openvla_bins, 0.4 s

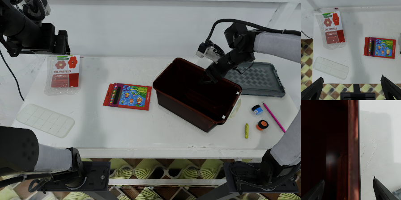R 225 -94 740, -50 36 79, 58 -54 61, 75. L -279 -137 498, -1 11 99, 100 3 1, 92. Camera 654, 2 -58 -82

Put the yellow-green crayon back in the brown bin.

128 128 128 128 128 128 211 128 128 128 128 128 128 255
